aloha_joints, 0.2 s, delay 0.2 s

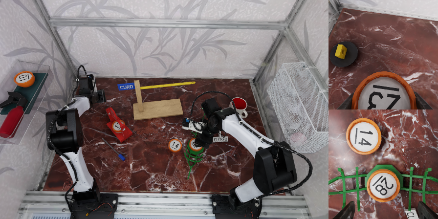R joints 22 89 63 -53 -13 -49, 274 -155 106, 10 29 -95, 95 -31 1, 83. L joints 9 115 78 -9 -1 -2, 527 387 90, 68 12 -72, 18 -98 0, 68. Camera -146 6 945, 57 0 -82, 2 -100 1
[0.151, 2.015, 1.363, -0.150, -0.021, -0.029, 0.71, 0.379, 1.555, 1.100, -0.920, -0.233, -0.863, 0.86]

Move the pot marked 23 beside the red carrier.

[0.114, 1.793, 1.463, -0.445, -0.052, -0.059, 0.60, 0.379, 1.555, 1.100, -0.920, -0.233, -0.863, 0.87]
